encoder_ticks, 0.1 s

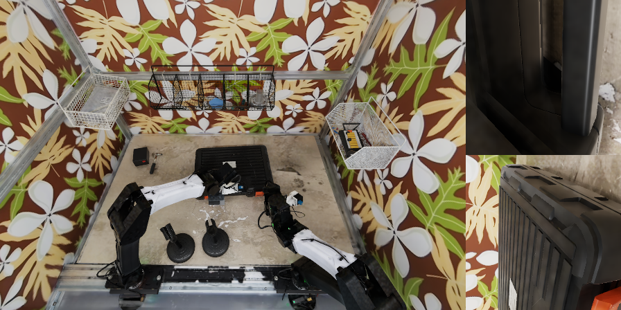R joints 28 62 15 22 20 95, 306 -206 121, 91 9 -41, -40 -13 -91, 84. L joints -49 113 84 -42 -20 42, 337 11 85, 45 -1 -89, -89 -3 -45, 89. Camera -101 -70 889, 62 2 -79, 1 -100 -2
2366,2748,2216,2295,2277,3124,84,1493,3330,2999,1575,1822,2527,89

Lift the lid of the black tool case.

2347,2852,2143,2554,2284,3157,85,1496,3338,2996,1579,1811,2521,90
